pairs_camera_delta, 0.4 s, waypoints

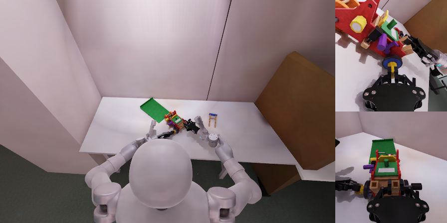R 140 89 1253, -64 -43 64, 75 -50 43, 18. L 35 160 1257, 85 -27 45, 46 -4 -89, 7. Camera 1109, -1 -63 -78

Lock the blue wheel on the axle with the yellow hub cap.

R: position x=+1 y=-1 z=+0 rotation rx=+0.0 ry=+0.1 rz=+0.1 grip=-15 | L: position x=+1 y=-1 z=+1 rotation rx=+0.6 ry=-0.3 rz=+0.3 grip=-7
